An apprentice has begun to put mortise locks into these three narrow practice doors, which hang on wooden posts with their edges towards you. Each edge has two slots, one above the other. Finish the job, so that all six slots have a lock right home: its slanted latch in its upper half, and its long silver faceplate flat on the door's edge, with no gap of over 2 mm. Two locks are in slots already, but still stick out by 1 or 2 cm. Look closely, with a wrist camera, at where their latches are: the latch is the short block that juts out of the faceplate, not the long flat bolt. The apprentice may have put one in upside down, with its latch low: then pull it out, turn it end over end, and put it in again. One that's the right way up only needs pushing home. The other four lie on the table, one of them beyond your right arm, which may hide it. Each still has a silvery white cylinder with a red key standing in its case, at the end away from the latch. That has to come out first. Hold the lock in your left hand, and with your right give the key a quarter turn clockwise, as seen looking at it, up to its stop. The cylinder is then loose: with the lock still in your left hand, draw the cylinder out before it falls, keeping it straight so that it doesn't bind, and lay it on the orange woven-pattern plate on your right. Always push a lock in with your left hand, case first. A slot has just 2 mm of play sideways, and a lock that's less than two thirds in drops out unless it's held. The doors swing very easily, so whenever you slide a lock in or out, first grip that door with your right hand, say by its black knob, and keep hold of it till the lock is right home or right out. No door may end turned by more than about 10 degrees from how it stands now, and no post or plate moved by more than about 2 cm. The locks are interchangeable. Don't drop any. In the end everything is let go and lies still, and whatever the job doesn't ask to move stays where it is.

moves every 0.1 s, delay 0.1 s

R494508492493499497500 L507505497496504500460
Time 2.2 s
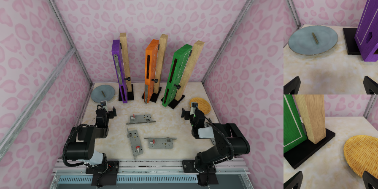C551 R595701379507536593600497494094 L435696375490534594599498511094

R488517484485498494500 L515510493491509499460
R470512475481491490500 L527505490489515498475
R457504470480486487500 L537497489489520497495
R448498464479480484500 L547489490490525496500
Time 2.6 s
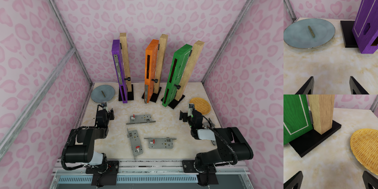C551 R588704374503546589600492501094 L438699372496542591600496506051

R445498461478477483500 L553485492489527495500
R447500454476475482500 L557486490487529494500
R449502447474473481500 L559487486485529492500
R455502440472470479500 L561487482483530490500
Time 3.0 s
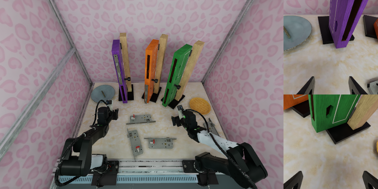C551 R567700363486561578593481531094 L451694370519549585598490484050

R459500435472468477500 L563486478481530489500
R465498430471466475500 L566483475479530487500
R469496425471464474500 L568481472478530485500
R475495423469462472500 L569484468473529482500
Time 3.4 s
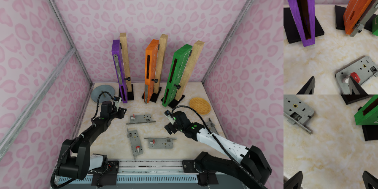C551 R550696345476579556571475566094 L469688367546558567589475461050

R480497420468460469500 L570487464468528480500
R481503428469457467500 L571489463462526477500
R481507435471455466500 L572488464458523474500
R484517456479465473500 L558495468460517476500
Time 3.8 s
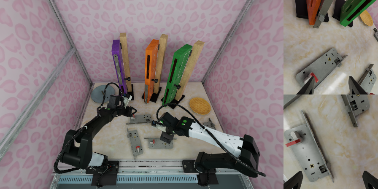C551 R538694325483596524529481594094 L490685361570562536570448451050

R487523472486476481500 L544501471463512480500
R502520482491487488500 L526501477473507486500
R509514487493493491500 L517498484481505490500
R509506490495496494500 L511492489490504493500
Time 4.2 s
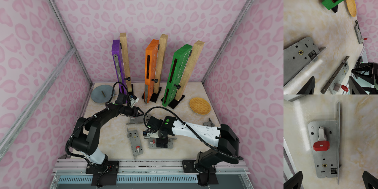C551 R533701318497600509503491600094 L502688355582557510556424467050

R509504490495497495500 L509490493494504494500
R509504490495498495500 L508490494496504495500
R509504491495498495500 L507490494497504495500
R509504491496498495500 L507491494497504496500
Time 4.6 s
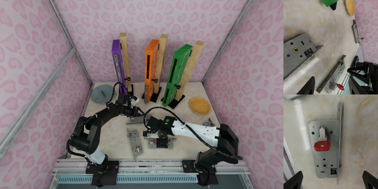C551 R533701318498600509502491600094 L503688355583555507555422470050

R509504491496498495500 L507492494497504496500
R508503492496499496500 L506493496498503497500
R507503493497499497500 L503496497498502498500
R505502495498499498500 L501499498
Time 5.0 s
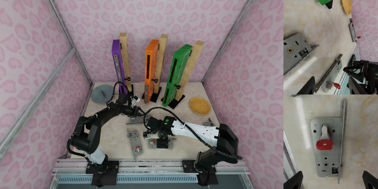C551 R534701316499600507501493600094 L504686354585553504551420470050

R503501497
hold
hold
hold
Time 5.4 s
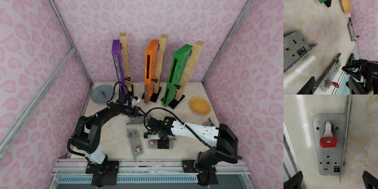C551 R535702315501600505500495600094 L505686353585552503551419471050

hold
R492511504502501503500
R485522507503501507500
R488534506502501506500
R492539504501501504500
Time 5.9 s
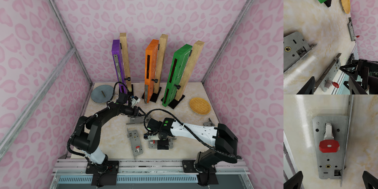C551 R534706315500600506500494600094 L505686353585552503551419471050

R493534504501501503500
R493528505502501503500
R494519505502501503500
R496513504501501502500
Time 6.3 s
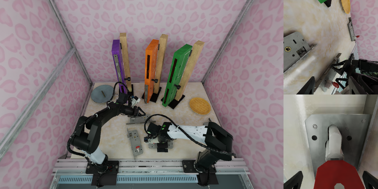C551 R536717314502600504499496600094 L505686353585552503551419471050

R496506504
R496503504
R497501504
R497501504
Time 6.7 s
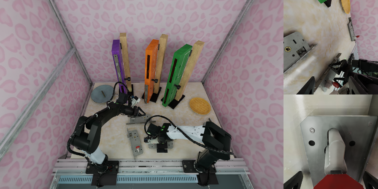C551 R535720314501600504499496600094 L505686353585552503551419471050

R498501503
R498501503
R498501503
R499501502
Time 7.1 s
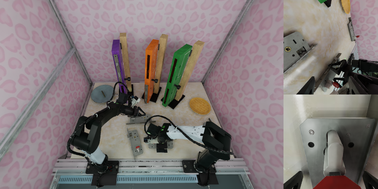C551 R535720315500600505500495600094 L505686353585552503551419471050

hold
hold
hold
hold
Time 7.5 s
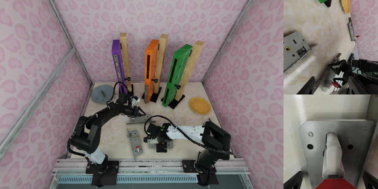C551 R534720315500600505500495600094 L505686353585552503551419471050

R500500500500500500460
R500500500500500500460
R500500500500500500460
R500500499500500500460
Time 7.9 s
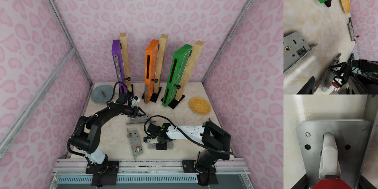C551 R534720315500600505500495600068 L505686353585552503551419471050

R500500499500500500460
R500500499500500500460
R505494496498499498490 L505500493496502499500
R510488492496499496490 L510499486492504498500
R503472494497491500490 L522498475487509497500
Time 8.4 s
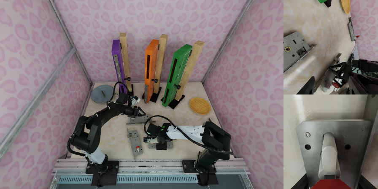C551 R534720315500600505500495600068 L505686353585552502551419471050

R497457496499483505490 L532497465482512496500
R497442503505464513490 L539497458478516496500
R495431512512447522490 L540498455476517496500
R498429517520436526490 L538500466479515497500
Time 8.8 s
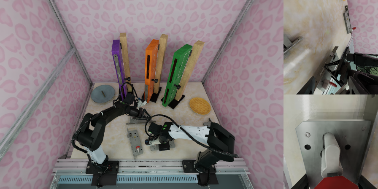C551 R537713313497600502480498598068 L515686346585550486546415474050

R503436515526429524490 L536501476482513497500
R508452508528433516490 L525501483486508498500
R507462505528438512490 L516501484489504498500
R501471506523454509490 L507500482490502499500
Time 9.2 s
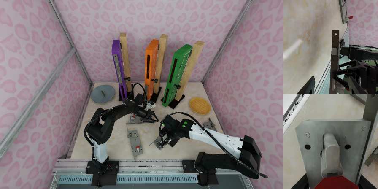C551 R541698317473596510432474568068 L527688341583547470542412479050

R496474507519468509490 L504500483492502499500
R491477507514481509490 L502501485492502499500
R489479507510489509490 L500502486493502499500
R487479508508494509490 L498502487493501499500
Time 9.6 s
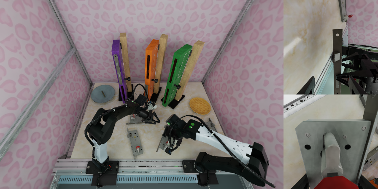C551 R544696317469594511415467540068 L529687340583546468542411481050

R487479509507497509490 L498502488493501499500
R487479509507498510490 L498502487493502499500
R487479509506499510490 L498501487494502499500
R487480509506500509490 L498501489494502499500
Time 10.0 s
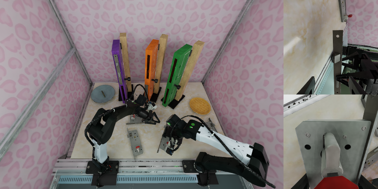C551 R544696317467594511414466537068 L529688339583545468541411482050

R488483508505500508490 L498500492496501500500
R490487508504500506490 L499499496
R492489506503500504490 L499499497
R494492505503500503490 L499499498
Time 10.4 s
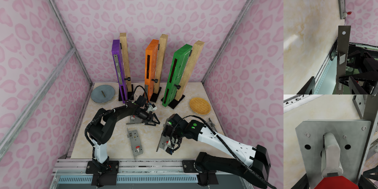C551 R542693318462592514415460535068 L529688337583543465540410485050

R497495503
R499499501
hold
hold
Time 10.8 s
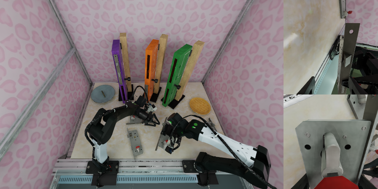C551 R541691319460590516416457534068 L528688336583543464541410486050

hold
hold
hold
hold
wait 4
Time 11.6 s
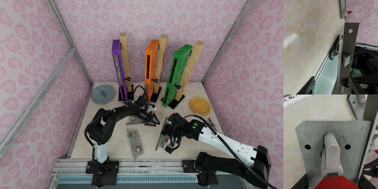C551 R541691319460590516417457534068 L528688336583543465541410486050

hold
L507497502502498499500
L513493503504497499500
L520491497504497498500
L523491493504498499500
L521498494503497500500
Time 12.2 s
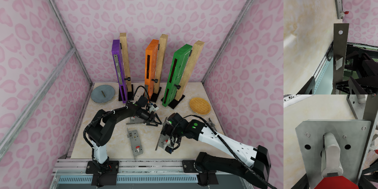C551 R541691319460590516417457534068 L532685335584542465539409485050

L518503498502497500500
L515507501501496501500
L513508502501497501500
L511508502
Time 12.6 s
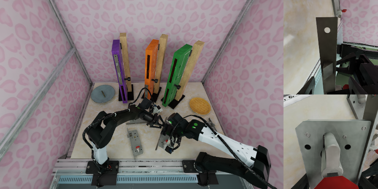C551 R541691319460590516416457534068 L538684331584541465538409485050

L507510502
L504511503
L503510504
L503508505
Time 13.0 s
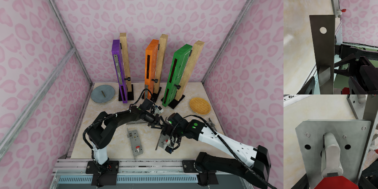C551 R541691319460590516416457534068 L539684330584541465538409485050

L503507505
L503507505
L502507505
L502507504
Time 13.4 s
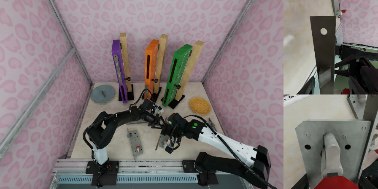C551 R541691319460590516416457534068 L540684330584541466539409485050

L501507504
L501506502
L500505501
L500505500
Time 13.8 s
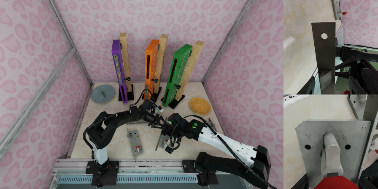C551 R541691319460590516416457534068 L540685331585542467539409483050

L500504500
hold
hold
hold
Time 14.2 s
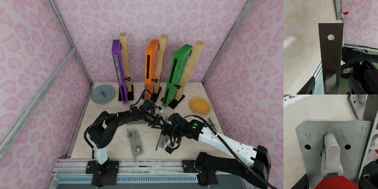C551 R541691319460590516416457534068 L540686331584543467540410484050

hold
L500499500500501500460
L500499500500501500460
L500499500500501500469
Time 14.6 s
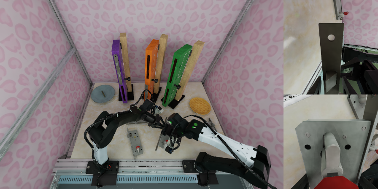C551 R541691319460590516416457534068 L540687331584543467540410484025

L500498500499501500481
L500498500499501500481
L500498500499501500481
hold
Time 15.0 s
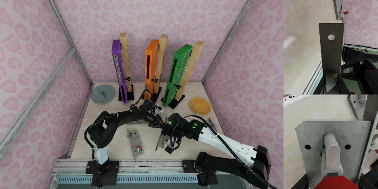C551 R541691319460590516417457535068 L540687331584543467540410484020

hold
hold
hold
R500500500500500500526
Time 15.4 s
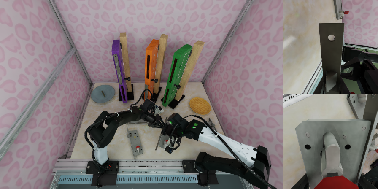C551 R541691319460590516417457535068 L540687331584543466540410484020

R500500500500500500526
R500500500499500500523
R505505496497500497500 L502489499501501496490
R506508494495500495500 L504480499502502493490
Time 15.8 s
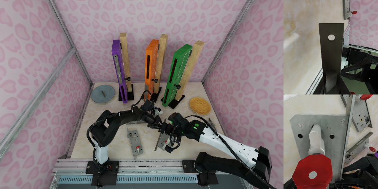C551 R539689320456588520418452533093 L539692331581548467546412486020

R506508494495500495500 L504479498502502492490
R505507494496500496500 L504480499502502492490
R514499489495500495500 L504480498501502493490
R521492483494500493500 L502483497500502494490
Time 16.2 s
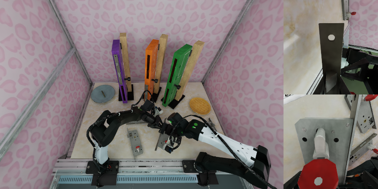C551 R540690319460590517417456534093 L539691332582547468545412484020

R525475482496501494500 L501487496499502496490
R527463483498503496500 L501493497499501497490
R521460479501505498463 L500498498
R515465474503506498463
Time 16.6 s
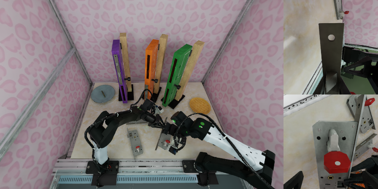C551 R545681316461591516416458535084 L540686331584543466540410484020

R503481469502502499480 L499503500
R493492469501499500500 L499503500
R496504483 L499503499
R500510494500504497500 L499503499
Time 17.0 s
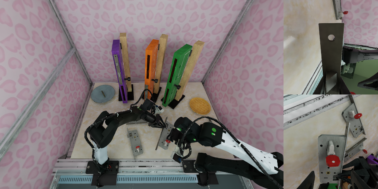C551 R544673305458590516415456529056 L540686331584543466539410484020

R504510502500506497500 L499503500
R505510503500505497500
R504509503500504498500
R504509502500503498500
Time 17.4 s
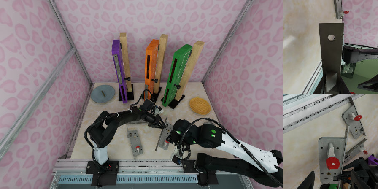C551 R544673304459590516416456531056 L540687331584543466540410484020

R503509502500503498500
R503508502501502498500
R502506503
R501502503
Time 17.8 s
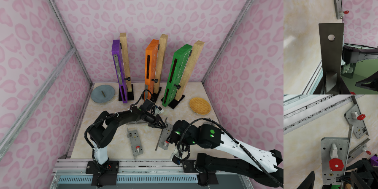C551 R545675304461591516415458533056 L540687331584543466540410484020

hold
hold
hold
hold
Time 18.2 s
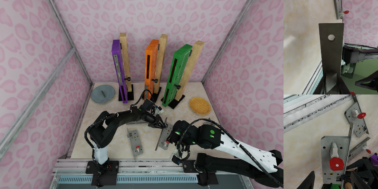C551 R545675305461590518416457533056 L540687331584543466540410484020

hold
R493504503499500502500
R486508507498501505500
R486513506497501504500
R488516505497501502500
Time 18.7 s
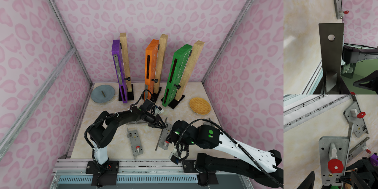C551 R544677306460590518417456534056 L540687331584543466540410484020

R492513501
R495510499497499500500
R496504498
R497502498
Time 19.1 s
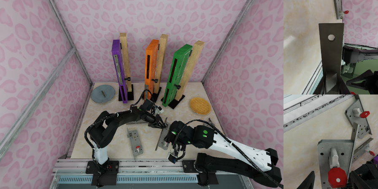C551 R542682307461590517416457535056 L540687331584543466540410484020

R497501498498499501460
R498500498498499501460
R498500498498499501462
R499501498498499501475
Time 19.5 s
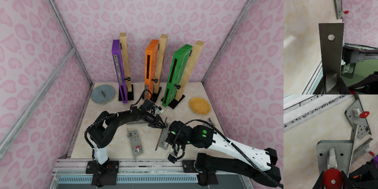C551 R542682307461590517417457535026 L540687331584543466540410484020

R499501497498499501475
R499501497498499500475
R499500497493512503490
R499500498487524505490
